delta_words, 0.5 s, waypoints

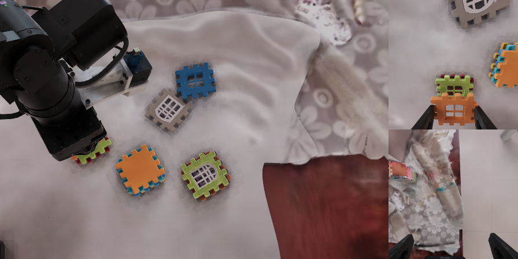R 406 402 436, -7 89 45, 99 2 12, 95. L -207 663 252, -2 100 1, 50 2 -87, 50. Camera 711, -8 93 35, 100 9 0

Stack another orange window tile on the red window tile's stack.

R right 0 open 1 L right 4 down 19 away 2 tipright 1 close 10
